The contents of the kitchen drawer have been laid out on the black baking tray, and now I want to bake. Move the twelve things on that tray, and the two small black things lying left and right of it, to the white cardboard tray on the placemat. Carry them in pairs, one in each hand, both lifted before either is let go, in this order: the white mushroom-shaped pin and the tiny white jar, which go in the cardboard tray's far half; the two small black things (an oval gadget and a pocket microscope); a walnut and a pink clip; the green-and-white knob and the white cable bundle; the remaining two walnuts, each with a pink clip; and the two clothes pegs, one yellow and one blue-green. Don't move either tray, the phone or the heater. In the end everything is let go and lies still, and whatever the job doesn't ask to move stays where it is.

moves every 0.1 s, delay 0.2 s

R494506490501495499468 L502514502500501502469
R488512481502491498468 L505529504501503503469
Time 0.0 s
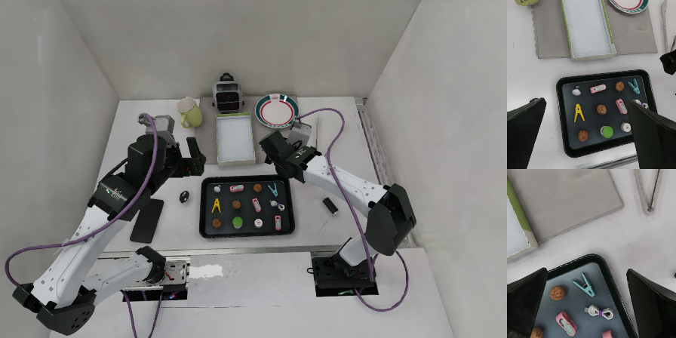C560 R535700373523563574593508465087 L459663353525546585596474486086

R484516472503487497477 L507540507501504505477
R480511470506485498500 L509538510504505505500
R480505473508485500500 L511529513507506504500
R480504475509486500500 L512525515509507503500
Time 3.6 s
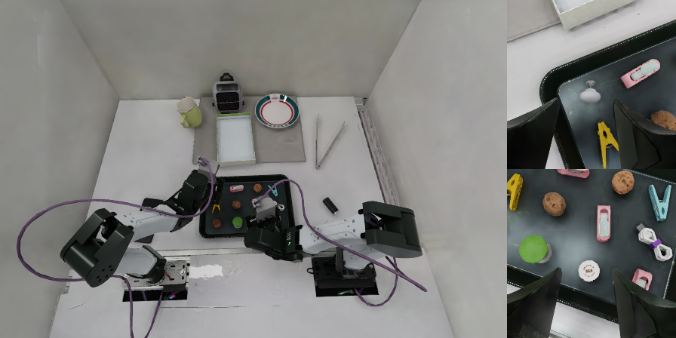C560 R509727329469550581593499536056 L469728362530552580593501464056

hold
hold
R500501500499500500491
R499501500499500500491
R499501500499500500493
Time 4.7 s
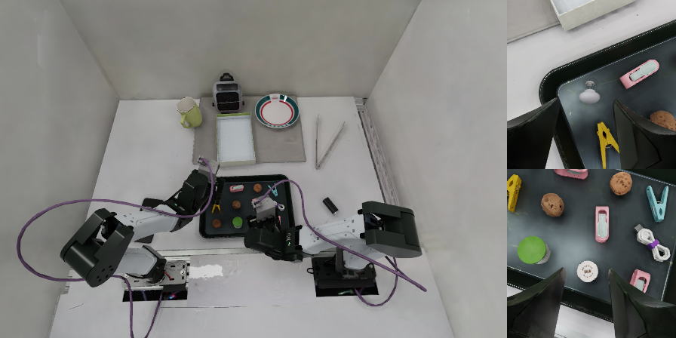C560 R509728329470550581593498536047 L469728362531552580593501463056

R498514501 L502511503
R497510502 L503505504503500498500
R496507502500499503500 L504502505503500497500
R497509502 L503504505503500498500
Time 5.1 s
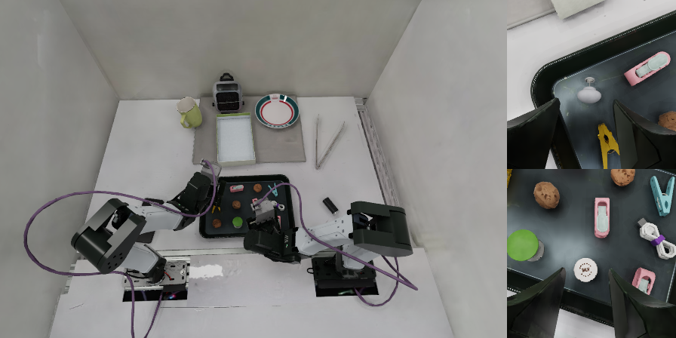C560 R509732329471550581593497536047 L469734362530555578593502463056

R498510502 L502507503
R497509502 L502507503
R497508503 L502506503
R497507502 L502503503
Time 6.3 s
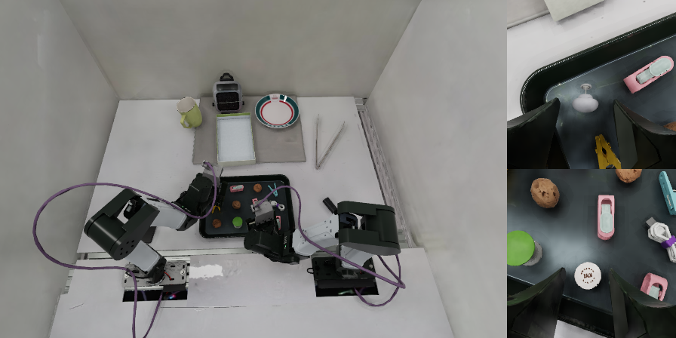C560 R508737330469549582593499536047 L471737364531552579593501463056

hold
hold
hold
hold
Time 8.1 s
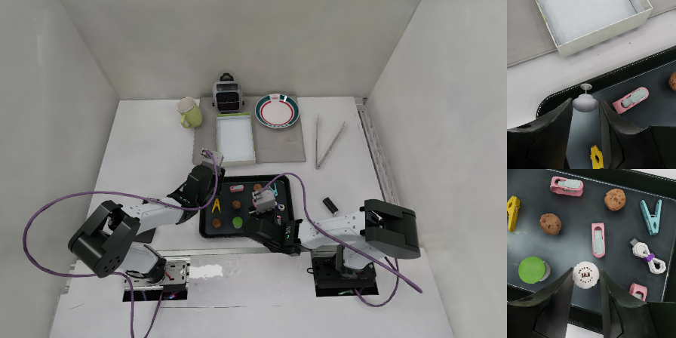C560 R508725335472549583595501532027 L474723369531547582594500465026

R501488537500504500490 L490499546497480501490
R498488539500504501490 L490496548499479500490
R496489540501504502490 L491495548499479500490
R495487541502503503490 L491495548500479500490
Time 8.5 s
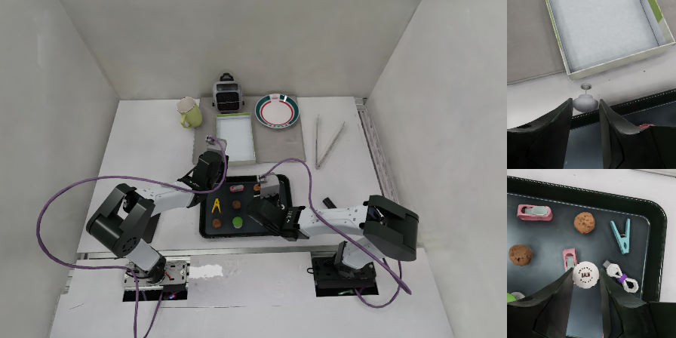C560 R515723348484551585598497520027 L474723382518551584598501478026

R494486541502503504490 L490496548499479500490
R494485542502503504490 L488497547499479501490
R493484543503504504490 L487497546499479501490
R493484544503504504490 L487497545499479501490
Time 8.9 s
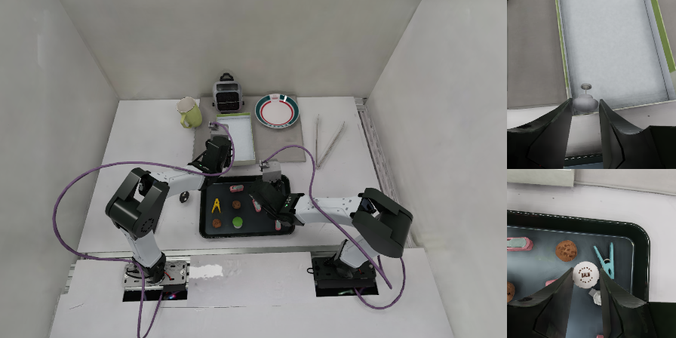C560 R518723360492552585599495512027 L476722396506550586600501493026

R494485544503504504490 L487498544499479501490
R495485544503504504490 L486499544498479501490
R496485544503504504490 L485500543498479502490
R496485544503504503490 L484500542498478502490
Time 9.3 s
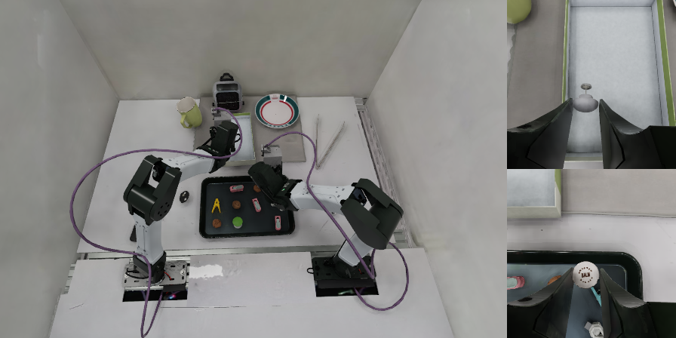C560 R519721371498552586600496505027 L476720408495549587600500506026

R497485545503504503490 L484501541498478502490
R498486545503505503490 L483502540497478502490
R499487543502505502490 L482503539497479503490
R500489542502505501490 L481504537496480503490
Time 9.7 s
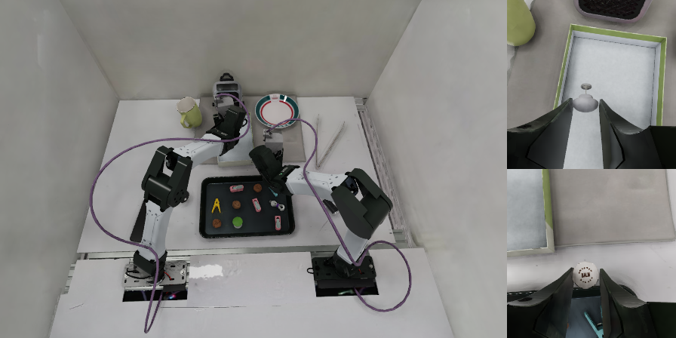C560 R520719384504551586600497497027 L478719423482548586598499521026

R501489542501505501490 L480507535496484504490
R502490542501505501490 L480511533495488504490
R503490540501505501490 L479523523494491505490
R502490535501504501490 L479531513494493505490
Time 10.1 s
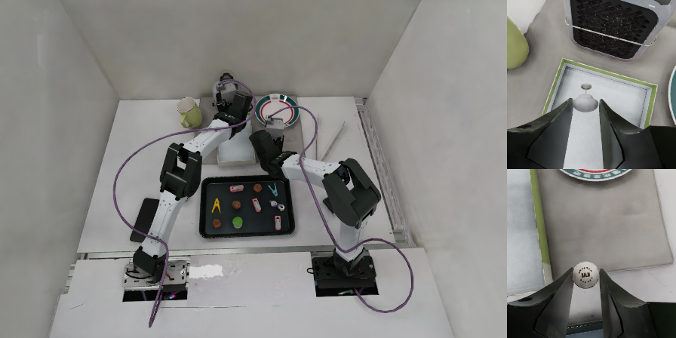C560 R522717398512550586599498487027 L479718440471547583594497534026

R501491529501503500490 L480535503494494505490
R499492523 L484530499495495504490
R499492520501501501490 L486522500498495503490
R499493517 L486519500499495502490
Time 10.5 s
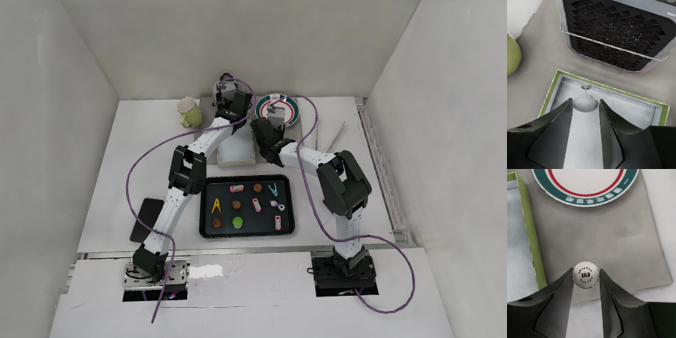C560 R524716408517550585598498482027 L477724445468549581593500537026

R499492515501501501490 L486519501499495502490
R498492514 L486519501499495502490
R497492513502500501490 L487516502500495502490
R497492513 L487517501500495502490
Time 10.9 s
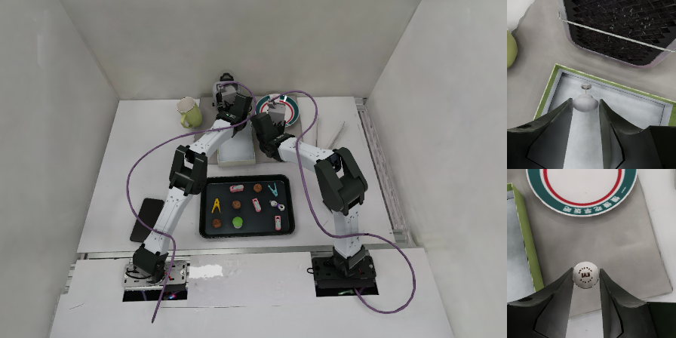C560 R525716412519550584598498479027 L477729445467551580593501537026

R498492513502501501490 L487520500499495502490
R498492512 L486518500499495502490
R497491509 L487515500499495502490
R498492507 L487512500500495502490
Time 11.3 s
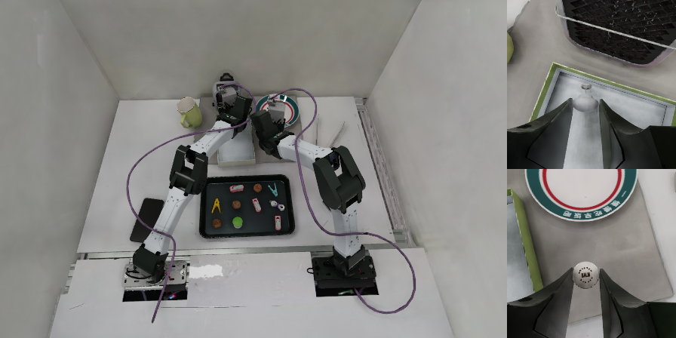C560 R525716415520550584598497478027 L477731445468550580593501537026

R498492506 L487511500500495502490
R497491506503500502490 L486511500499495502490
R497491507503500502490 L486508500499495502490
R498492506 L488506501500496502490
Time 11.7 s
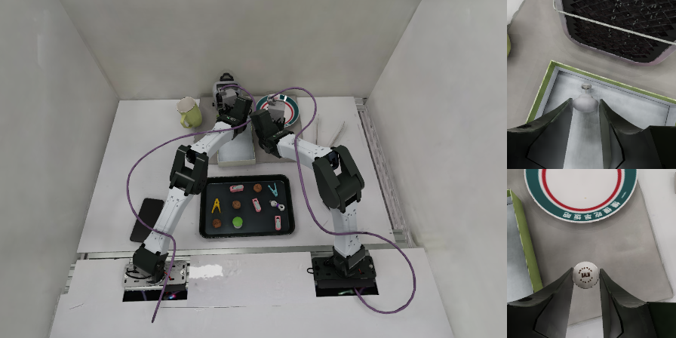C560 R525716415521551584597497478027 L477733445467550580593501537026

R498494505 L490504501500497501490
R499497503 L493502500
R498498502 L498501500
R498498502
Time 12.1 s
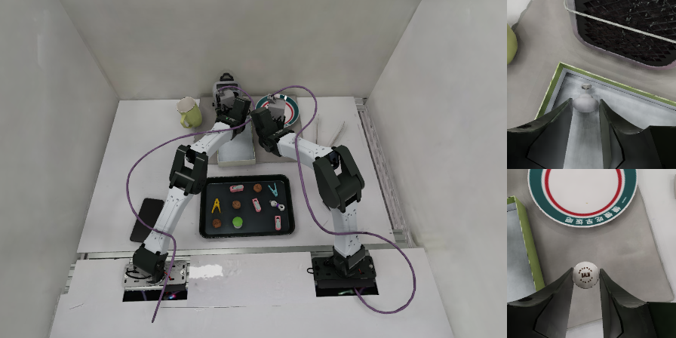C560 R525714416521550584597498477027 L474734445464550579592502540026

R498499501 L502499499
L502499500
L502499500
L503496500
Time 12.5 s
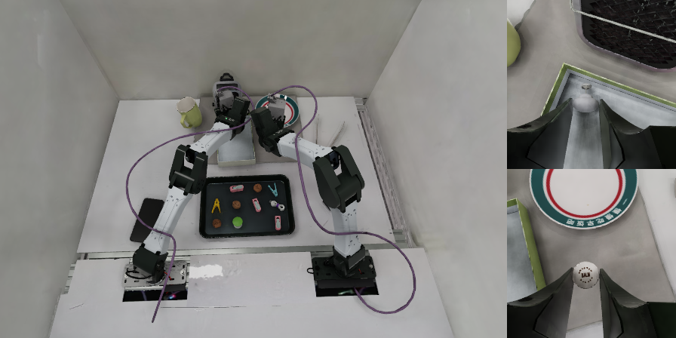C560 R525714417520549585597499477027 L473735445463550578591503541026

L503496500
L502496500
L502496500
L502496500
L502496500
L502496500
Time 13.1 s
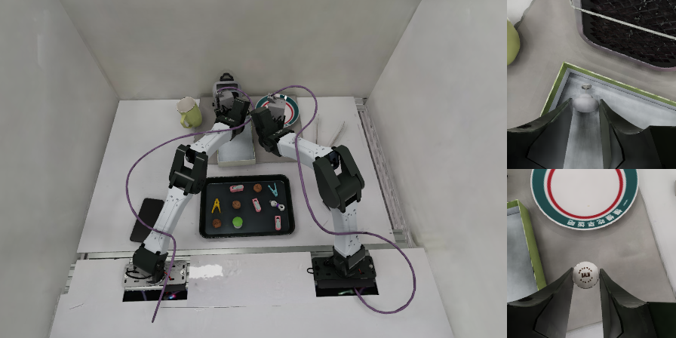C560 R525714417520549585597499477027 L473735445463550578591503541026

L502497500
L502496500
L502497500
L502497500
L502497500
L502497500500500500514
L502497500500500500510
L502497500500500500509
L501497500
L500497501
